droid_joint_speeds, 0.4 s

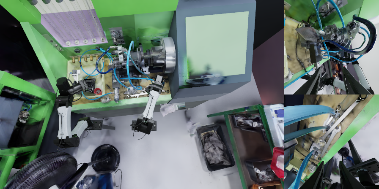R joints -18 79 67 -71 -12 34, 250 -273 149, 17 17 -97, -75 -61 -24, 38. L joints 6 58 63 -37 55 -41, 276 119 338, 56 -77 -30, -14 -45 88, 53. Camera -57 -218 1265, 25 1 -97, 1 -100 0

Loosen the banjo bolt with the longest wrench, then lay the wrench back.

[0.03, 0.09, -0.26, 0.24, -0.13, 0.49, 0.60, -0.23, -0.54, -0.75, 1.12, 0.13, -1.11, 0.45]
